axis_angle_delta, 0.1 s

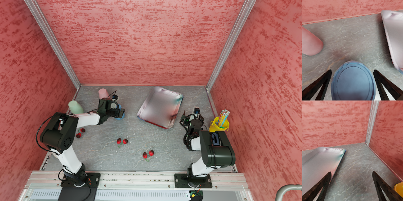R 372 -342 129, 96 -19 -18, -20 -98 -3, 94. L 438 169 76, 71 -23 -66, -30 -95 0, 94. Camera -147 -69 895, 63 0 -77, 1 -100 1

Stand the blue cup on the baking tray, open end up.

left position: 0.1 0.1 -0.1; rotation: -0.42 -0.36 0.83 0.6
